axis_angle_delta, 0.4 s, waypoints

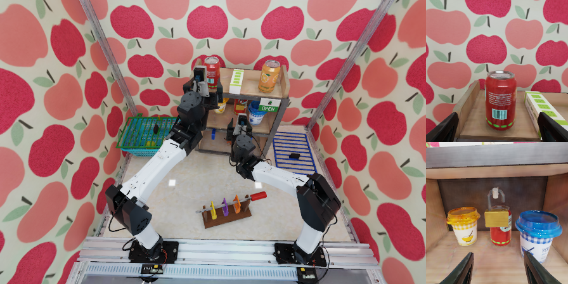R 465 -50 315, 99 -9 10, -9 -100 -2, 59. L 464 93 514, 97 -11 21, -12 -99 2, 88. Camera -94 55 867, 62 1 -78, 2 -100 0

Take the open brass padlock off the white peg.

right position: 0.0 0.0 0.0; gripper: 5.8
left position: 1.0 -0.7 -2.1; rotation: 0.56 0.82 -0.12 3.0
